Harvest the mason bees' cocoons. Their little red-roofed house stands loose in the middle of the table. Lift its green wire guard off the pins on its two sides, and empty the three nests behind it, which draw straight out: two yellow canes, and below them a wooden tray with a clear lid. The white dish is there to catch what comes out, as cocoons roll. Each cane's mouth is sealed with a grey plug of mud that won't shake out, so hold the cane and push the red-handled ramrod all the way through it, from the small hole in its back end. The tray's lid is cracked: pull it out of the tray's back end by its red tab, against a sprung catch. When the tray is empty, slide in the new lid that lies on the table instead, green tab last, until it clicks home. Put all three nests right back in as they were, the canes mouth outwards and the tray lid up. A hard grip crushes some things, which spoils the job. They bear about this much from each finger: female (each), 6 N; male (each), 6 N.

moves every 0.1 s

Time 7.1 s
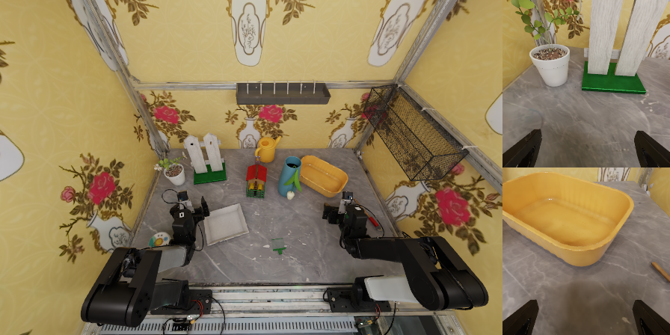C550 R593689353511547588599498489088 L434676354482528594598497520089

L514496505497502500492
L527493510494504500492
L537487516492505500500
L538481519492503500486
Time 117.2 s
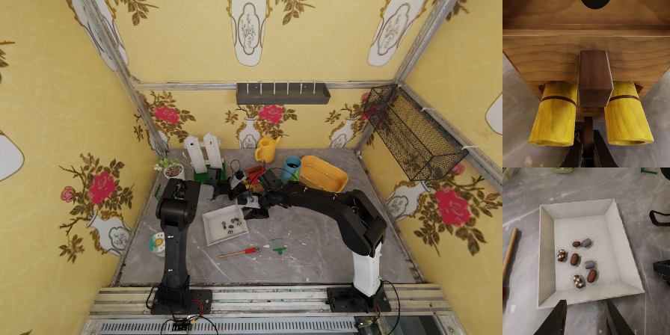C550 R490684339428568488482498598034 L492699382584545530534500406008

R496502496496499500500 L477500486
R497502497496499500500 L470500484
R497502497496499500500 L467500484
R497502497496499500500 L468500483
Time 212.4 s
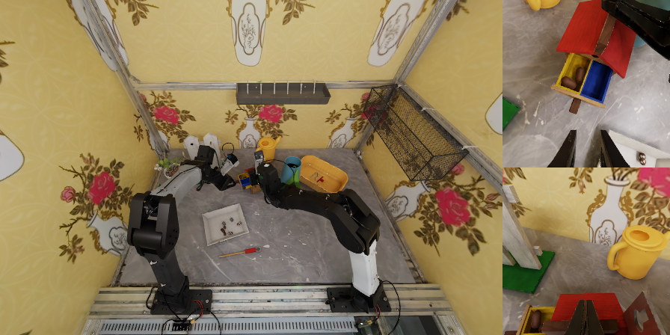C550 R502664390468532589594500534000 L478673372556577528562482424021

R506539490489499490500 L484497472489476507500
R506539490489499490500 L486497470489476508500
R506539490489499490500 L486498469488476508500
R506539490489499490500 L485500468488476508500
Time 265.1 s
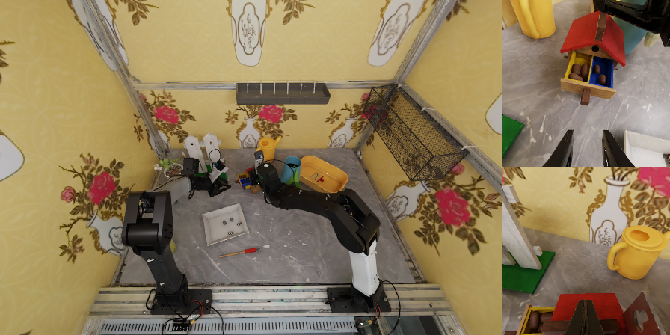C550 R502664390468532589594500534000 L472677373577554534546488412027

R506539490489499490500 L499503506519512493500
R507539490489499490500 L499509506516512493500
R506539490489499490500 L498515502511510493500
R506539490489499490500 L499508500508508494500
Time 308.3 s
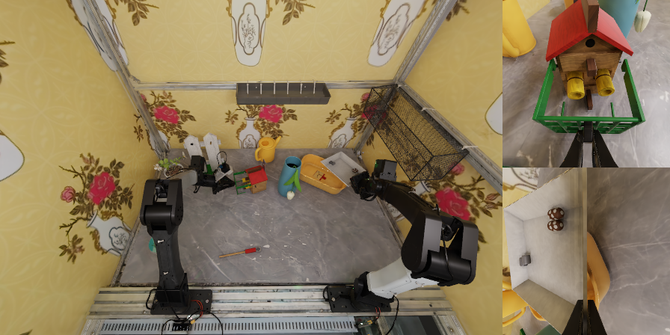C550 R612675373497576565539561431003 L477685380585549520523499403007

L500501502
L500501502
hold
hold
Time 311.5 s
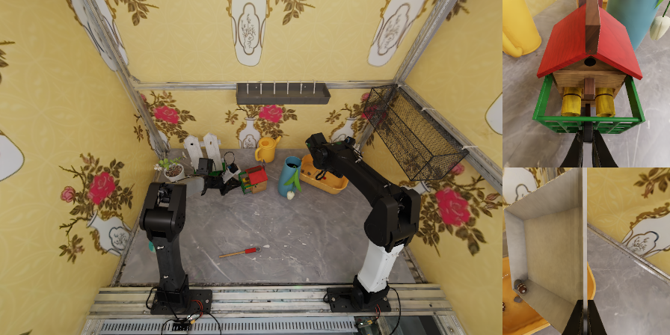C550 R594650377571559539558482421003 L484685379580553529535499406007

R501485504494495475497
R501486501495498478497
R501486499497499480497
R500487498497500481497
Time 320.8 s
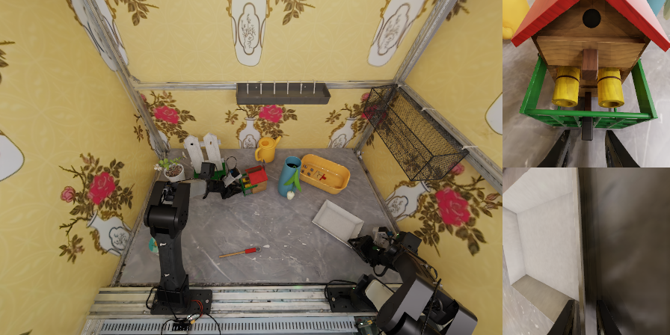C550 R600699314471576558558562447019 L484693379577556529536499407032

R506495506503500497500 L503488501502502497500
R506495506503500497500 L502489502503501498500
R505495505502500498500 L501490503
R504496504 L500491503
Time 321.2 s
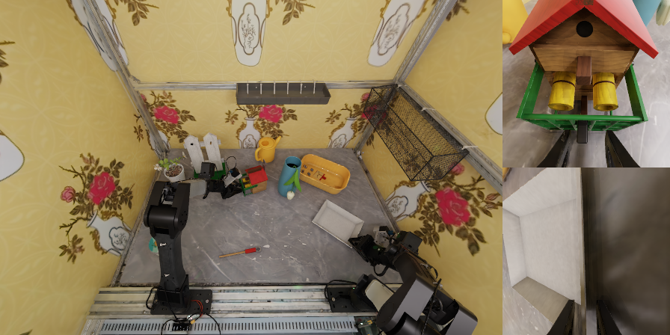C550 R601698315473576559559562448019 L485692378579554528535498406032

R503497503 L491487499
L483485494
R500494497 L474483484499500504500
R500488494 L468484474496500508500
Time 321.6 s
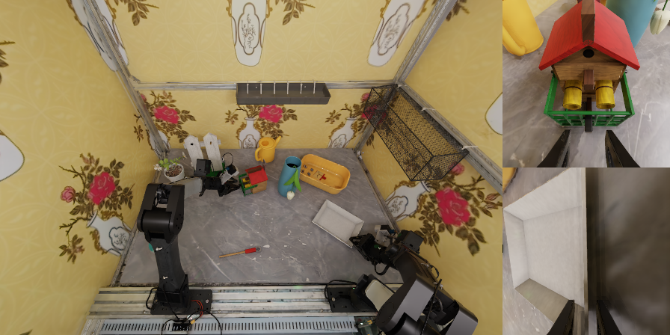C550 R602697316474576560560562449019 L481684378579553531535503406032

R500489494 L477495475494501507500
R499489489 L492507465492502512500
R498489483498498502500 L502518456490502516500
R498488482499498503500 L504521454489502518500
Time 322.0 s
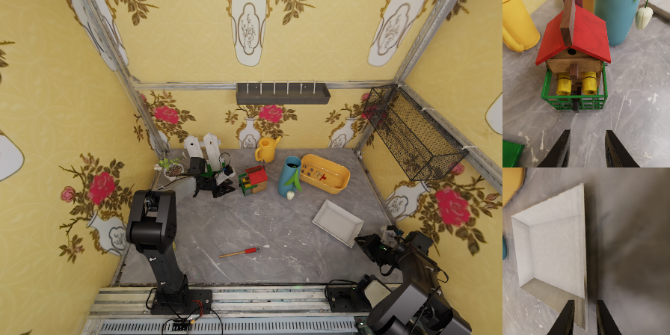C550 R605692314478576561560560447019 L478679370575560528532504405032

R494490488500496503500 L508519452490502520500
R489496492500495504500 L507518454490501521500
R487499495500495504500 L504522453490500522500
R490493496500497504500 L504522452489499522500
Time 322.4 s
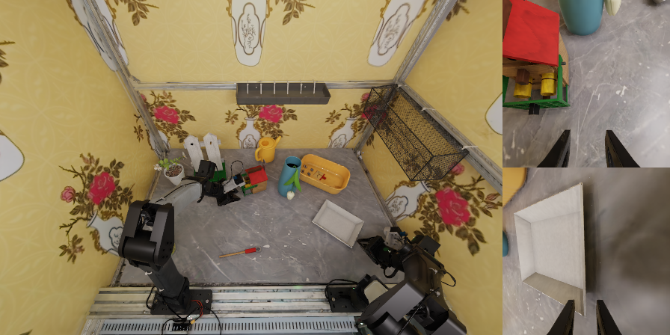C550 R605691311476576560560560447019 L484678357566572522526505404032

R492486497501497503500 L503522452489498523500
R494481497501498503500 L502522453489497523500
R494480496501498503500 L501520452489497523500
R492481495500498504500 L499520452489497524500
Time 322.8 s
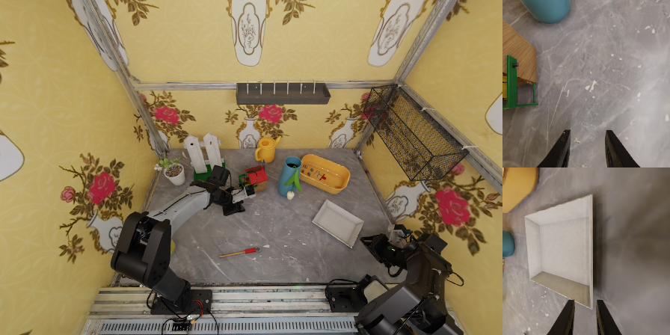C550 R606685311478576561562559448019 L490679344554583516521505402032

R490482495500498504500 L498519453490496524500
R490488495500498505500 L497518452490496525500
R490494496500498505500 L495517452490496525500
R491499496500498505500 L493516455491496525500
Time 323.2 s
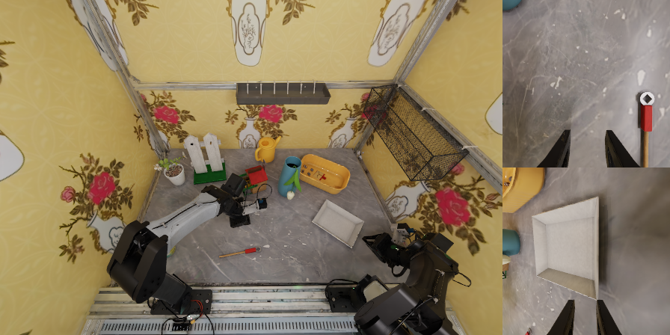C550 R606682311477576560561559448019 L495679329539592509517502401032

R491500498500498504500 L493513456492496525506
R492499499501498504500 L494509458493496526506
R493499499501498504500 L495505463495496524500
R494499499501499503500 L493510468495495524500
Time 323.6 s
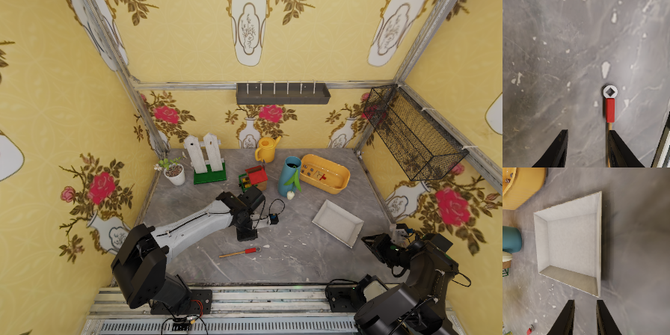C550 R605681310475576560561561449019 L499679316523597503513500401037

R496500499 L490517472495495524500
R498500500 L488522476495495524500
L487523480496496522500
L486522490498496517500
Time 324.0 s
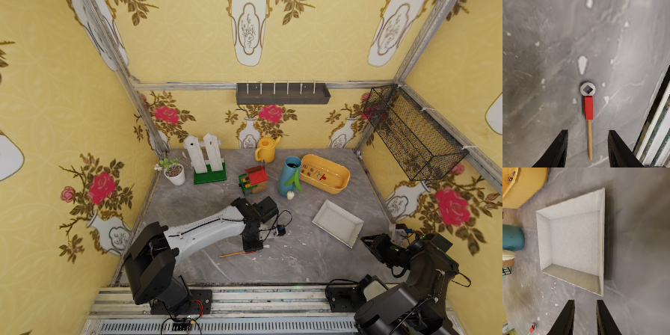C550 R604681310473575561560562450019 L501682307509600498513497401037

L486521497499496513500
L487521501500496511500
L487522501500497510500
L487524501500498510500
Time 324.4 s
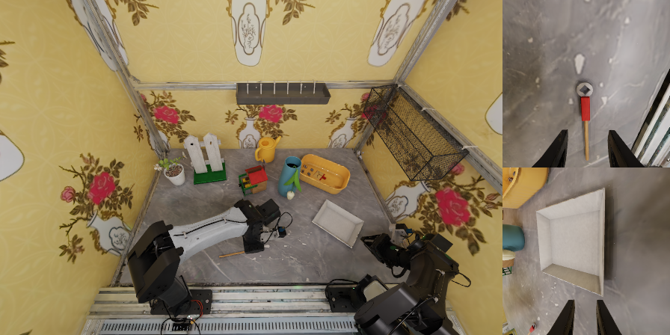C550 R604681310473575561560562450019 L501683307507600498515497401037

L486526501500498510500
L486527500499498510500
L486524500499498510500
L487521500500498509500
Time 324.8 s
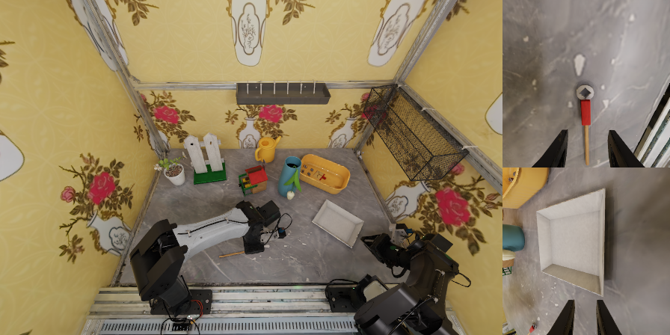C550 R604681310474575561560562450020 L501686307506600498515497401037

L487518500500498509500
L486518500500498509500
L486517499500498509500
L485517499499499509500
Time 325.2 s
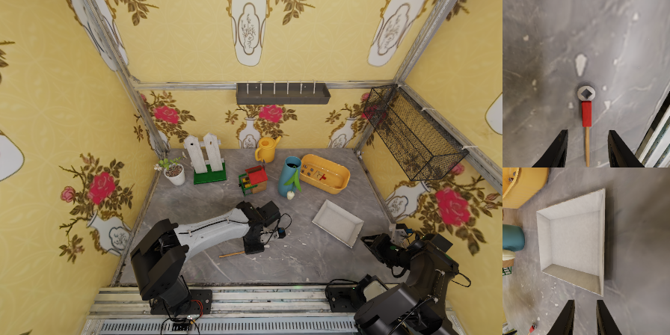C550 R604681310474575561560562450020 L500688307504600498516497401037

L487515499499499508500
L492509500500499506500
L495503500500500503500
L497500500
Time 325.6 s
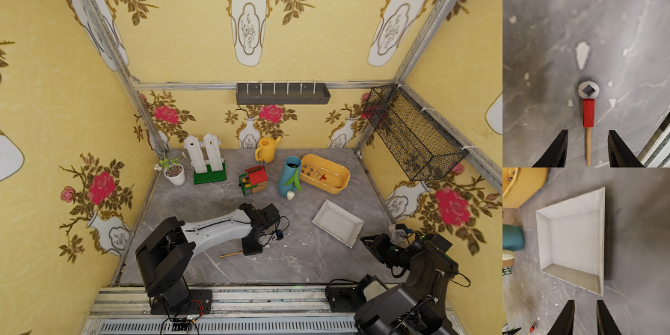C550 R604681310473575561560562450020 L498691307499600498517498401037

L498499499
hold
hold
hold
hold
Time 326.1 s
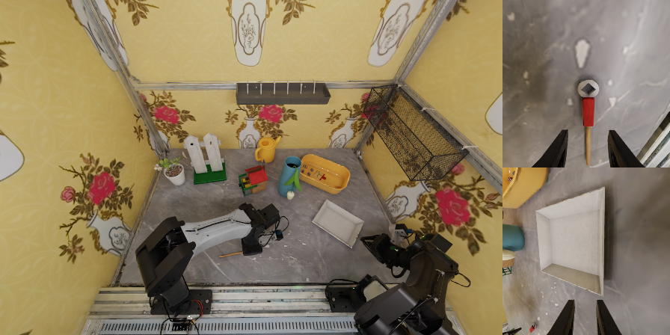C550 R604681310473575561560562450020 L497691307498600498517498401037

hold
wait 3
L500505500501500499500
L500510499501499499500
L500515499
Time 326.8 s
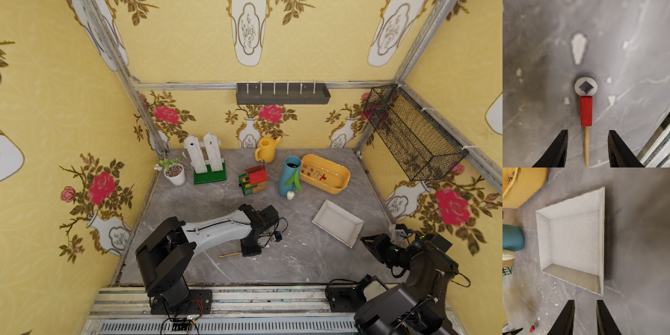C550 R604681310473575561560562449020 L496692306497600497516497401037

L502516501501498497500
L505516504502498497500
L505515504502498497500
L506514504502499497500
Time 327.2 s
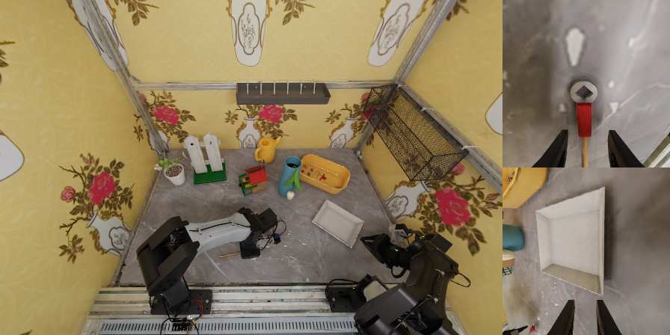C550 R604681310473575561560562449020 L495696306497600497516498401037

L505513504
L505512504
L505512504
L504512504
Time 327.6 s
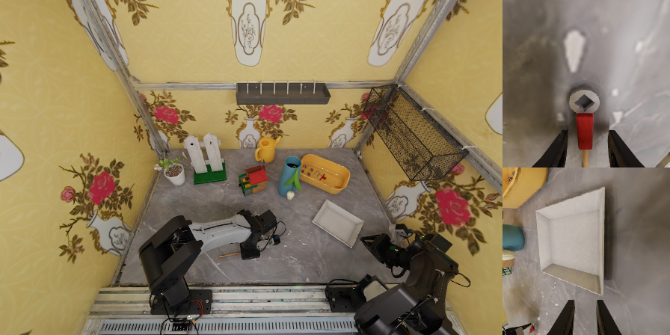C550 R604681310473575561560562449020 L496699306498600498516498401038

L504509504
L504506503
L504504503
L503503502
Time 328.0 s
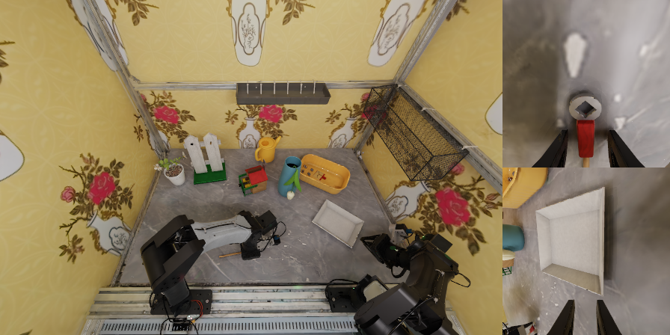C550 R604681310473575561560562449020 L496700306498600498516498401038

L502503502
L502503502
L502503502
L501502501
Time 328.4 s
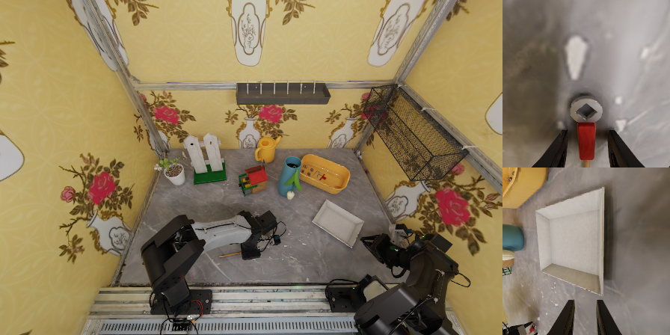C550 R604681310473575560560562449020 L496701306499600498516499401038

L501502501
L501500501
L501499501
L501499501500499500463
L501499501500499500463
L501499501500499500484
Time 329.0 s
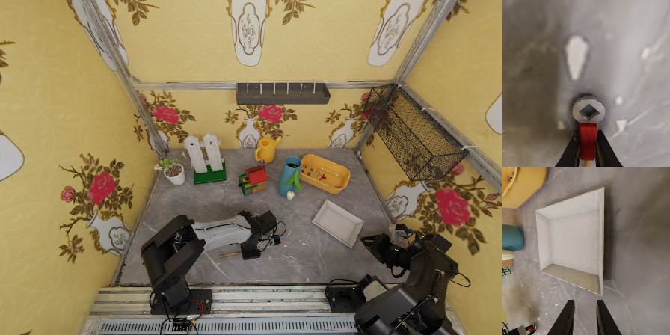C550 R604681310473575560560562449020 L496701306499600499516499401013

L501499501500499500488
L501499501500499500488
L501499501500499500488
L501487501
L501476501
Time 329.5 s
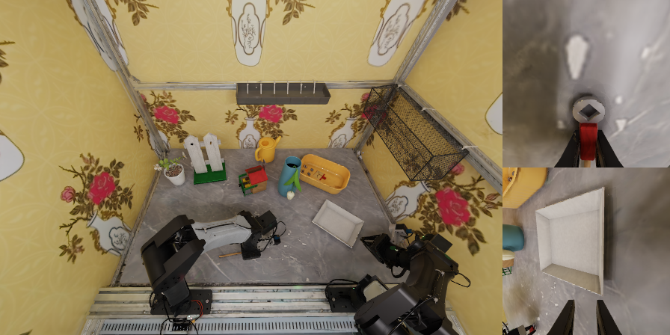C550 R604681310473575560560562449020 L496700306498600498517498401013

L499466505503496497490
L497460509507493494490
L491460518512490491490
L488461527516487489490
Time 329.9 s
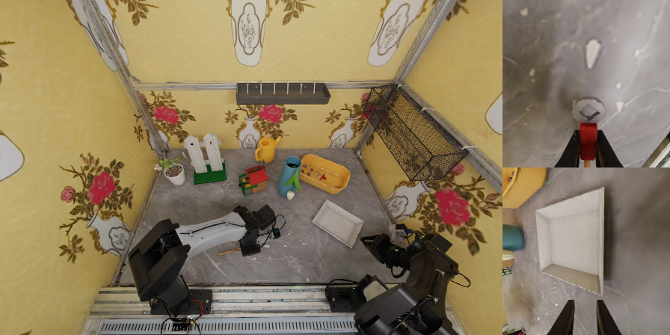C550 R604681310473575560560562449020 L496691309504600504524503403013

L484468534518486489490
L481475537518485489490
L482478540519485488490
L485477543520486487490
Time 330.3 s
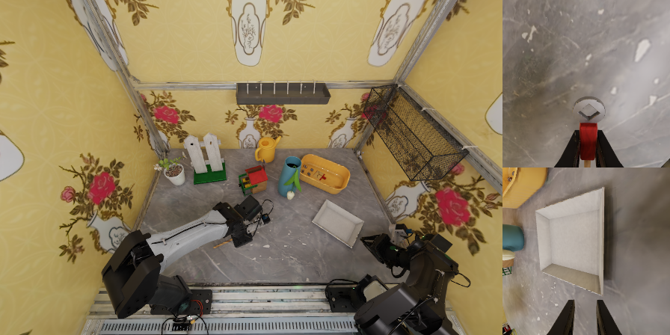C550 R604681310473575560560562449020 L489685319511597519540514409013

L487475546522486486490
L487474547522486486490
L487473548523486485490
L487472549523486485490
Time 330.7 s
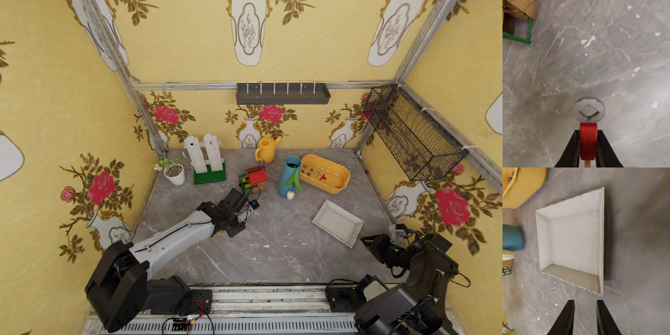C550 R604681310473575560560562449020 L483681331517591537555522419013

L487470549524486485490
L488468550525486485490
L487466550525486485490
L487464551526486485490
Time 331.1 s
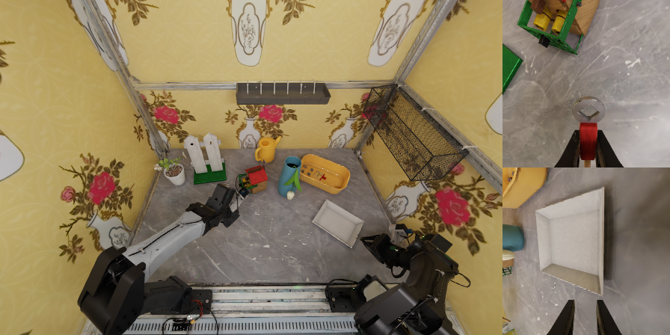C550 R604681310473575560560562449020 L478677342519583552567527431013

L486462551527485485490
L486460551527485485490
L485459550527485485490
L484459551527485484490
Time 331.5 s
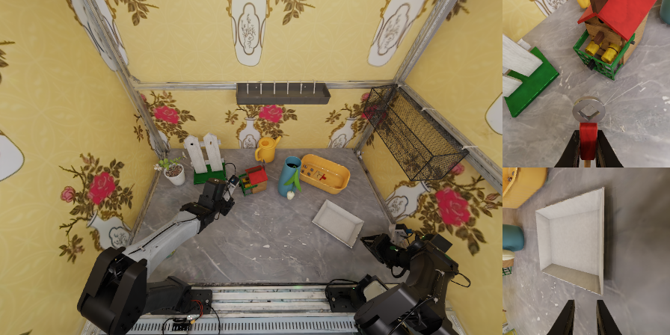C550 R604681310473575560560562449020 L472670357519568571581530450013

L484462549526485485490
L483463548526485485490
L483461547526484486490
L481458547527484485490
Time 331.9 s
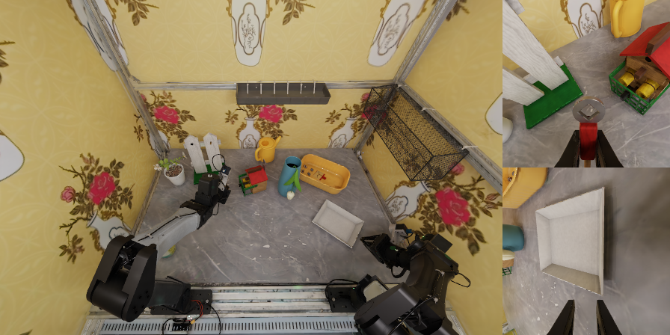C550 R604681310473575560560562449020 L467667369514553584591527468013

L480456546528484485490
L480453547529483485490
L480449547529483485490
L481444547530483485490
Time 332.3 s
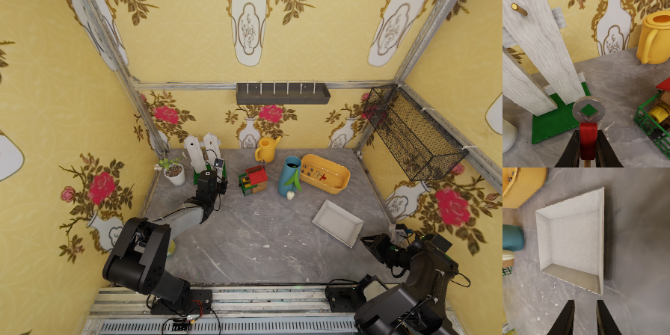C550 R604681310473575560560562449020 L462665381505539592597521486013

L485445536527487488490
L485446532526488489490
L486451527524489490490
L486454528522489490490
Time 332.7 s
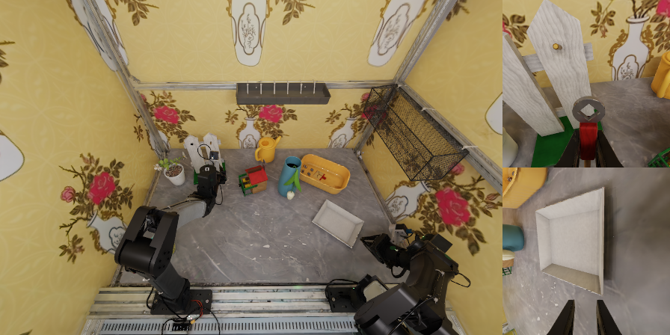C550 R604681310473575560560562449020 L458659391497525597599514499013

L487459522519491492490
L489461518518492493490
L490464516517493494490
L491466516516493494490
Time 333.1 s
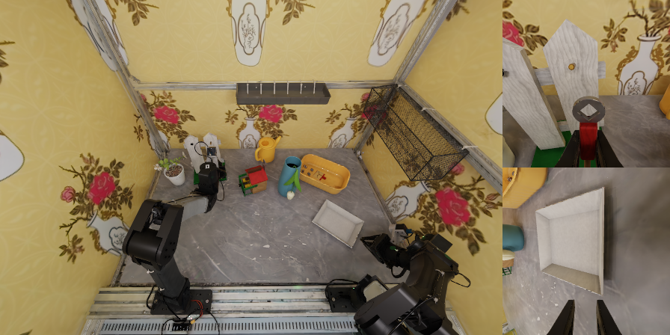C550 R604681310473575560560562449020 L456656395492518598599510506013

L492468514515494495490
L491468513514494495490
L492468512514494495490
L491469512514494495490
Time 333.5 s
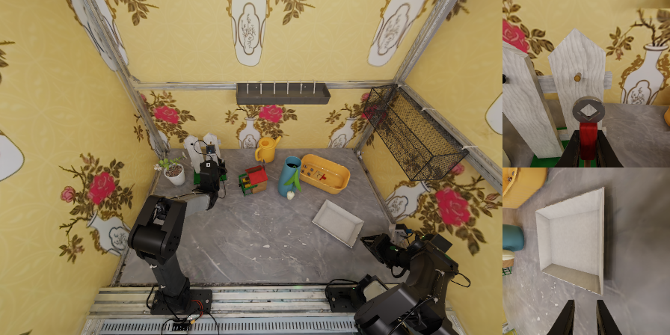C550 R604681310473575560560562449020 L455654399488513598599506511013

L492471509513495496490
L494473506512496497490
L494473504511497497490
L495473504510498497490
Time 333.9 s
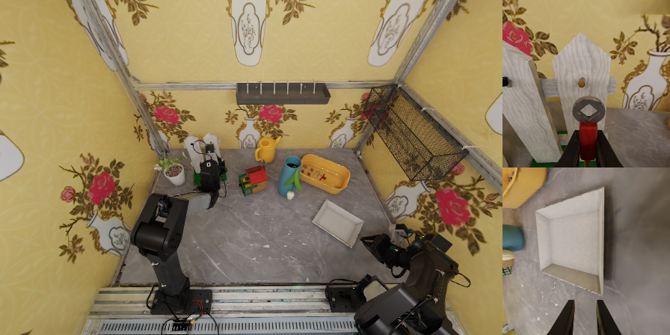C550 R604681310473575560560562449020 L455654400486511598599504513013

L496474504510498498490
L496474503509498498490
L497477502508498498490
L498485501506499499490
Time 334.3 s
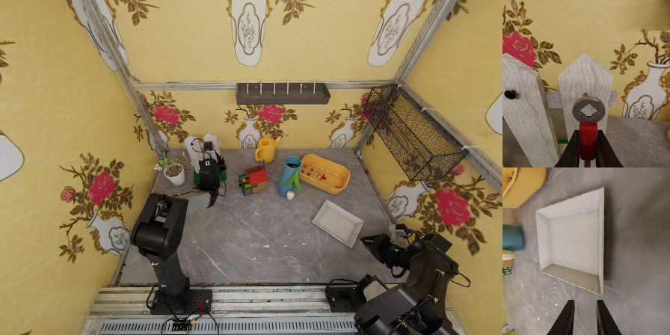C550 R604681310473575560560562449020 L454649401485506599599502515013

L498490500504499499490
L499495500
hold
hold
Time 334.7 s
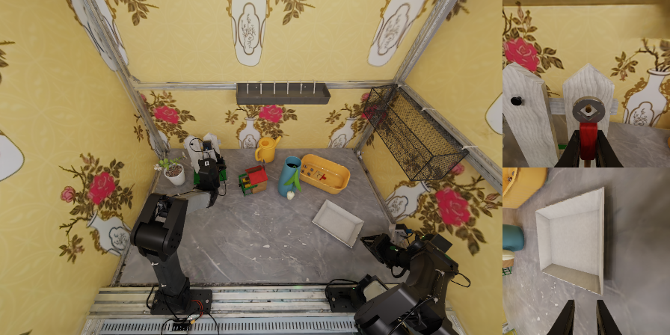C550 R604681310473575560560562449020 L453647401484503599599501516013

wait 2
L500504503
L500506505
L500507505498500500490
L499510506
